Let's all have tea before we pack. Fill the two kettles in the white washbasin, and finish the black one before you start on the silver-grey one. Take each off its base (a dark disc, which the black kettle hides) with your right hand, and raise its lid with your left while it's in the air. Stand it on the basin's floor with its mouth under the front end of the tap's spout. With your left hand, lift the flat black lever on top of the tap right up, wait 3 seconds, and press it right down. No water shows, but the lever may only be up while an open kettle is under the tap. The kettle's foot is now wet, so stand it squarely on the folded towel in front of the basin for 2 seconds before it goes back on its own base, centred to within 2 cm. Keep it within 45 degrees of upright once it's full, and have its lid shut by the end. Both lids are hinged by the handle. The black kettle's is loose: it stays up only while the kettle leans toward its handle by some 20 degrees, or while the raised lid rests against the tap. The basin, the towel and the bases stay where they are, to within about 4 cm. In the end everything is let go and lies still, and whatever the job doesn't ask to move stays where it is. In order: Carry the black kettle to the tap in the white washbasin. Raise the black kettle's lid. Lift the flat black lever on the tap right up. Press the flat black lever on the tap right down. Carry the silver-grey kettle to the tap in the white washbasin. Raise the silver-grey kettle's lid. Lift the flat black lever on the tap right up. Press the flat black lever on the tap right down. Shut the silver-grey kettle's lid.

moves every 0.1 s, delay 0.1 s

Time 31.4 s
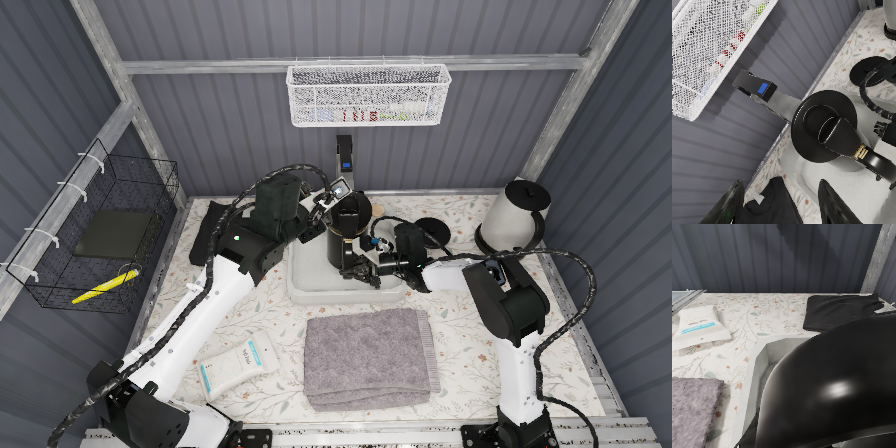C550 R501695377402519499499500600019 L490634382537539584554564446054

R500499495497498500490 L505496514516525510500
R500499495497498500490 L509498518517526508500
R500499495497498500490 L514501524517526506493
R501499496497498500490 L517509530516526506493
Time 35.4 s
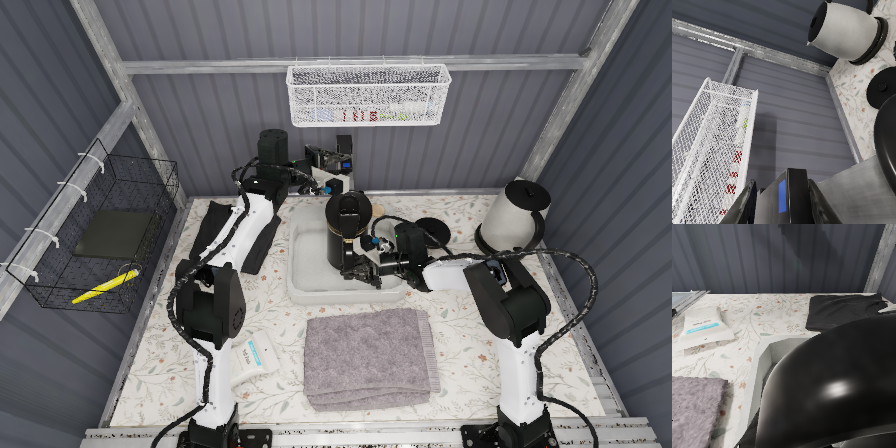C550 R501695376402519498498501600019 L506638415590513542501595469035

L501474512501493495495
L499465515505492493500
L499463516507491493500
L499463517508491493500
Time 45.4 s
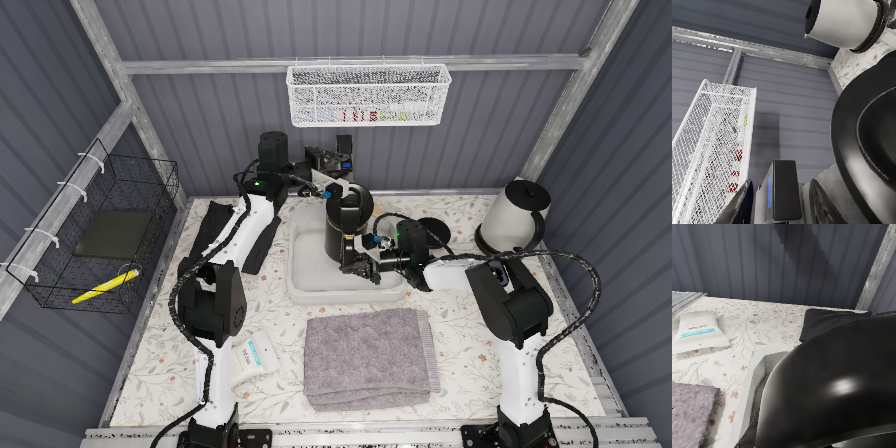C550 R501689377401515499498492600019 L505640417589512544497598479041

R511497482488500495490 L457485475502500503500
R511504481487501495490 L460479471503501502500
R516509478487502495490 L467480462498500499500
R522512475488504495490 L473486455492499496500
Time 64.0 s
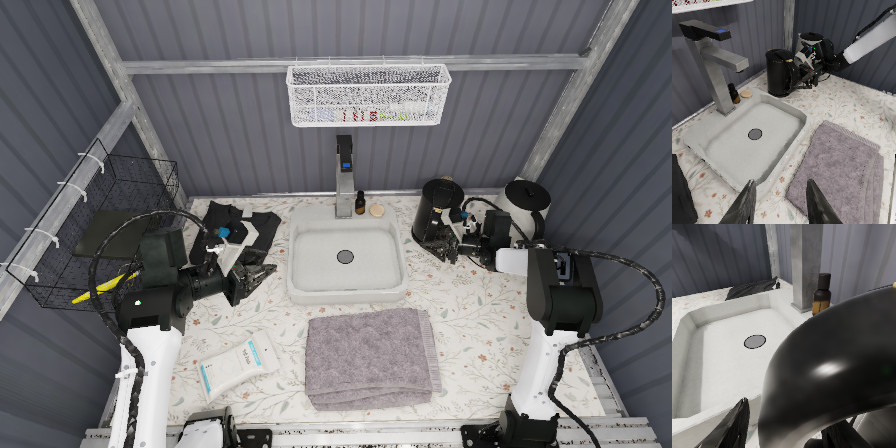C550 R558695402408519535537508593049 L467642347575535556560499420037

R545482493515502495500
R542485492514508494505
R535489491513514494505
R530492492512519494506
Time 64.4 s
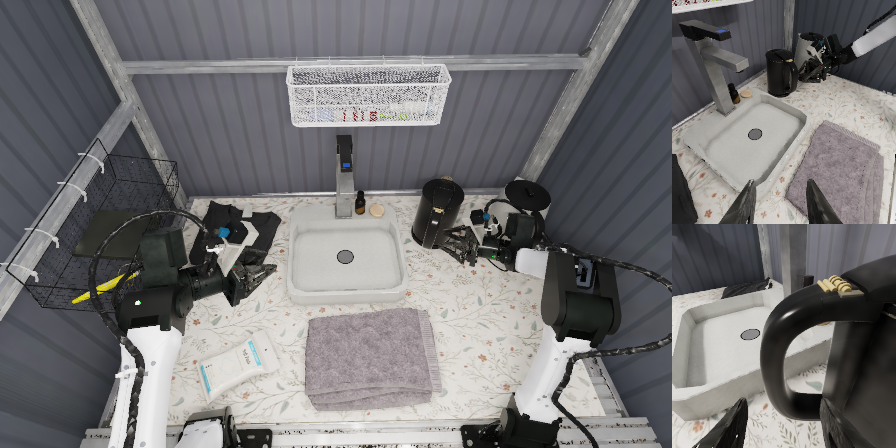C550 R571692398411519541543507590052 L467642347575535556560499420037

R532490501513523492500
R537485509515527491506
R543483512515530490505
R544483511515531489506
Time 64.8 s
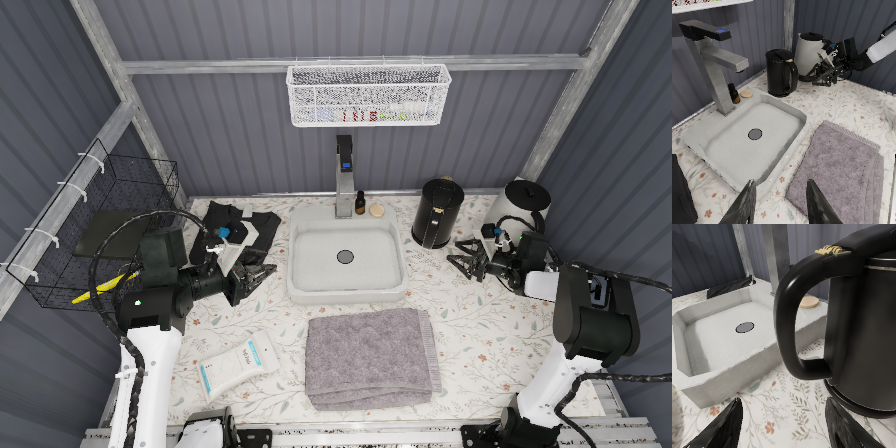C550 R577694391420521556558511580059 L467642347575535556560499420037

R544482511514531489500
R545482510514531489506
R546483509512531489505
R547484507511532489506
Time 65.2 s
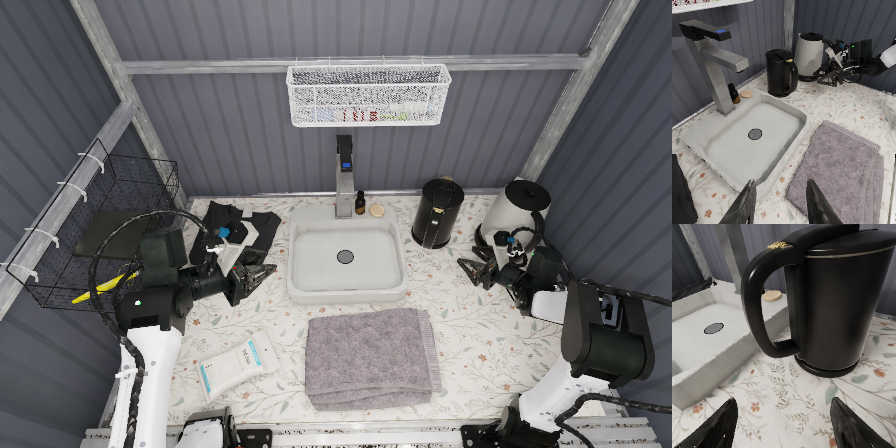C550 R585694388437524574577511562067 L467642347575535556560499420037

R547484506511532489500
R548483505510532488506
R549483505510532488505
R550481504510532488506
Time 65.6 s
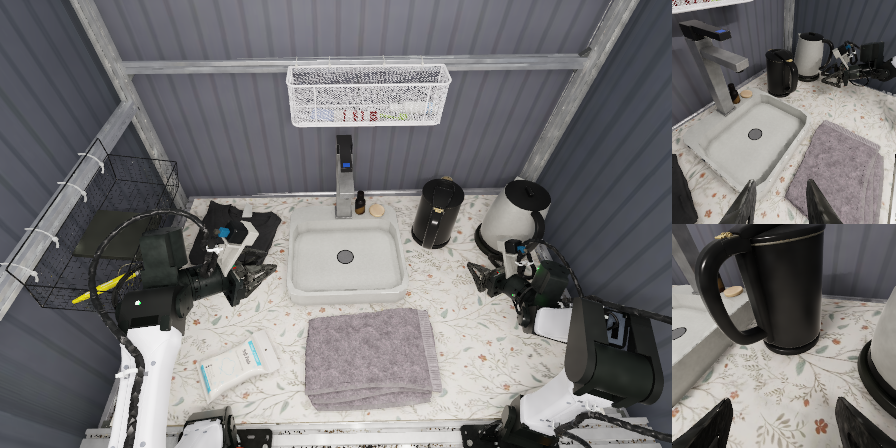C550 R594696385458529586591512540074 L467642347575535556560499420037

R549481504509531488500
R542480506510525488500
R539478506510522487505
R537479506510520487500
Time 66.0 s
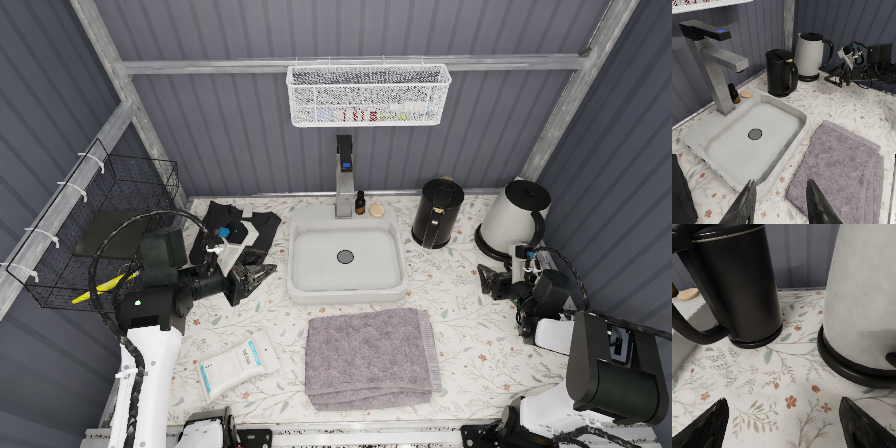C550 R602697382479532592598512518079 L467642347575535556560499420037

R535479505509519487500
R532478505509517488500
R527476506510514488500
R525478506509513488500
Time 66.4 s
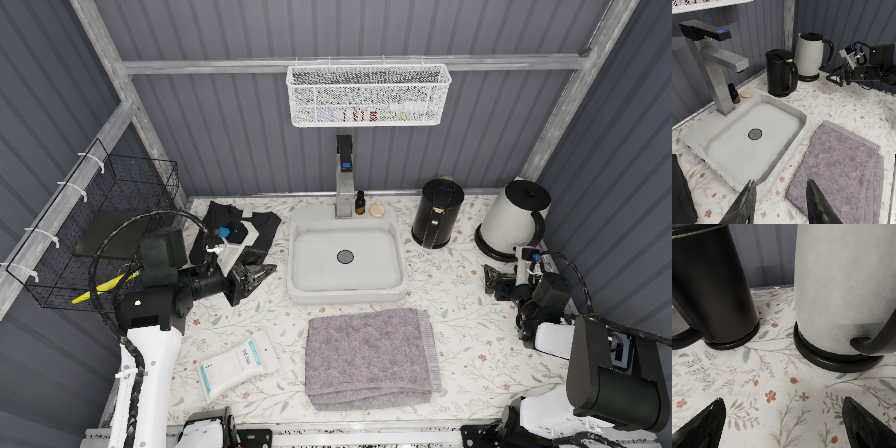C550 R607698381492534594599511504082 L467642347575535556560499420037

R525479505509512488500
R526479504509513488500
R525478504509513488500
R523476506509511488500
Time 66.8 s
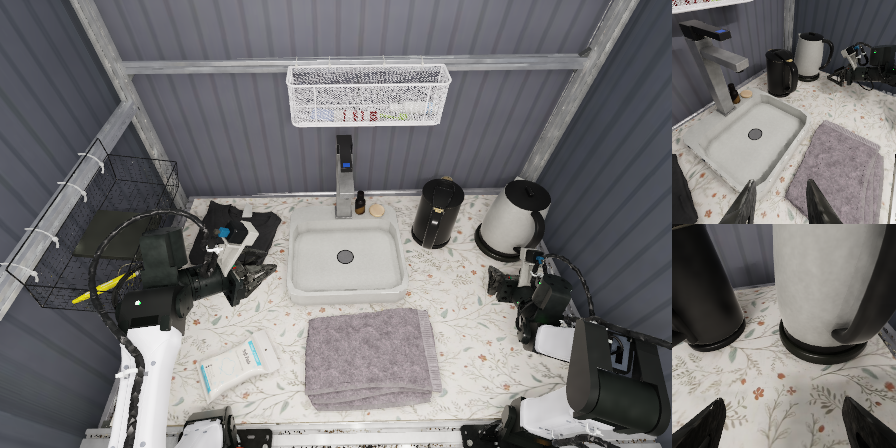C550 R610699380500536593599511495082 L467642347575535556560499420037

R520474507510508487500
R517474508509506487500
R515475508509505488500
R514476508509504488500
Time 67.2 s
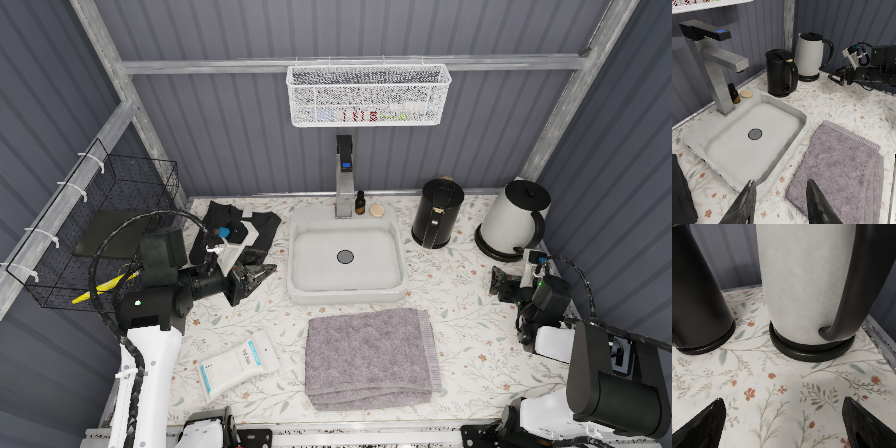C550 R612698379505536593599510491082 L467642347575535556560499420037

R513477508509504488500
R512478508509503489500
R509479508508502490500
R506482507507501493500
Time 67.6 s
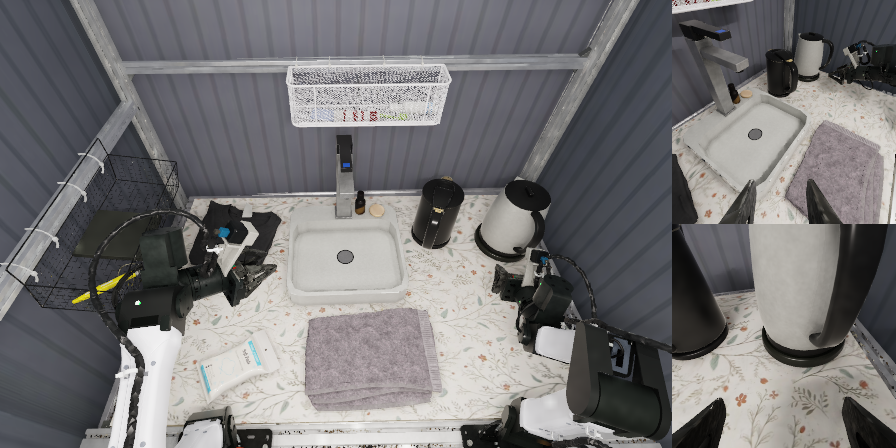C550 R614697380510533594599505488082 L467642347575535556560499420037

R504486506505500495500
R502490505504500498500
R501493504
R500498502
